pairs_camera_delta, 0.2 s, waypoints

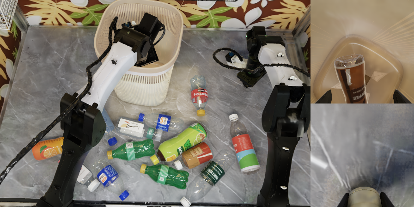R 360 -82 1023, 17 39 91, 72 -68 16, 34. L -59 -151 941, -6 2 100, 93 -35 6, 75. Camera 912, 1 -42 -91

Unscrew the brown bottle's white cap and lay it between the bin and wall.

R: position x=+0 y=+0 z=+0 rotation rx=-0.1 ry=+0.0 rz=-0.1 grip=+21 | L: position x=+2 y=-3 z=-4 rotation rx=+0.4 ry=+1.6 rz=+2.2 grip=+1
